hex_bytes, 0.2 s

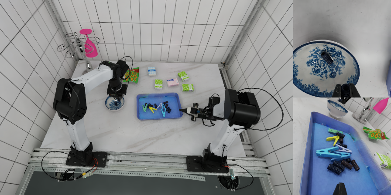R 198 782 452, -93 18 30, 19 -46 87, 0. L -164 737 512, 0 100 4, 100 0 -3, 11. Camera 833, -1 82 57, 100 1 0

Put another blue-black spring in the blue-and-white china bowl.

800800800800800800FFF7C57938E17FB814868FFF
